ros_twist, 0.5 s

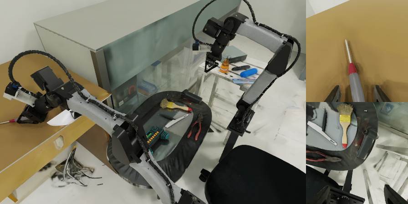R 247 -284 271, 26 12 -96, 40 -92 0, 72. L 600 464 300, 64 60 -47, 68 -73 -1, 45. Camera -56 551 795, 46 -58 -67, -79 -61 0

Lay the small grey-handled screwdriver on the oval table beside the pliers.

right_twist: {linear: {x: 0.000, y: 0.000, z: 0.000}, angular: {x: 0.00, y: 0.00, z: 0.00}}
right_gripper: {position: 0.072}
left_twist: {linear: {x: 0.000, y: 0.000, z: 0.000}, angular: {x: -0.01, y: 0.00, z: 0.00}}
left_gripper: {position: 0.000}
